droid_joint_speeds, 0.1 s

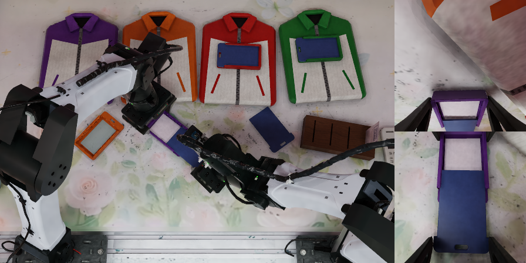R joints 57 94 35 6 4 6, 206 -7 16, 38 46 -80, 77 -64 0, 67. L joints -28 117 78 -54 11 -78, 303 109 19, -11 -14 -98, 77 -64 0, 66. Camera 1 -2 872, 30 1 -95, 0 -100 -1

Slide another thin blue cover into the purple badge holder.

[0.00, -0.14, 0.06, -0.20, 0.00, 0.00, 0.32, 0.00, -0.01, 0.00, -0.01, -0.02, 0.00, 0.39]
